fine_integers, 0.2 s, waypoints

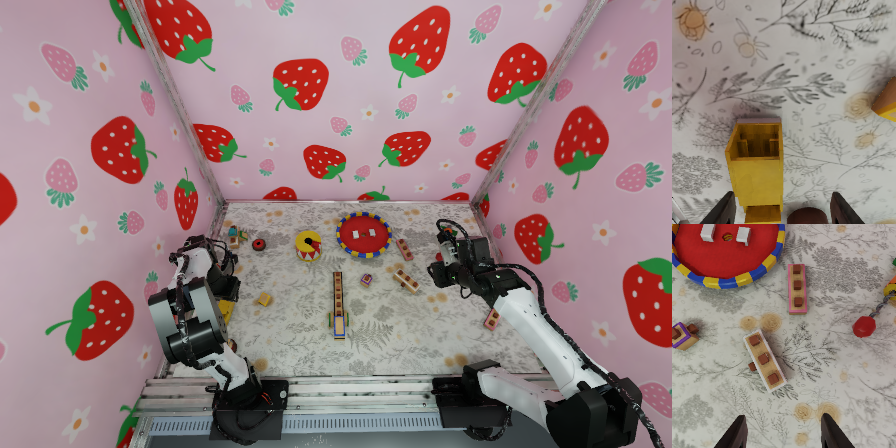R 298 -234 189, 61 16 -77, 26 -97 0, 43. L 259 413 76, -3 -5 -100, -15 -99 5, 56. Camera -114 86 904, 63 -2 -78, -2 -100 2
29768,-23383,18867,-28562,-3829,-10197,4290,25863,41338,7582,30844,-2325,-363,5572

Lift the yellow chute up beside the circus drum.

29819,-23447,18906,-28593,-3792,-10202,4363,25981,42738,7005,31162,-2499,201,5670
